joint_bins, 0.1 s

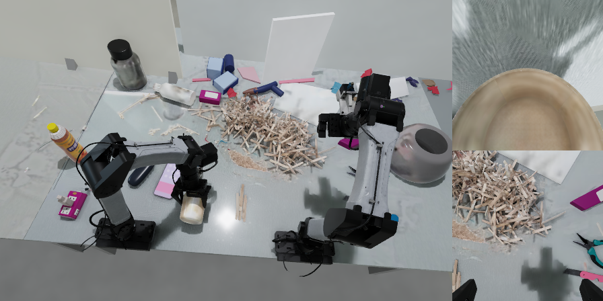R joints -12 77 96 -83 -6 -12, 280 -350 311, 46 2 -89, 3 -100 0, 95. L joints -51 100 62 -66 24 -42, 99 83 69, -46 -7 -89, -7 -99 12, 80. Camera -190 -44 940, 51 3 -86, 7 -100 1

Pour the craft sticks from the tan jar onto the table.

128 128 128 128 128 128 255 128 128 128 128 128 128 104
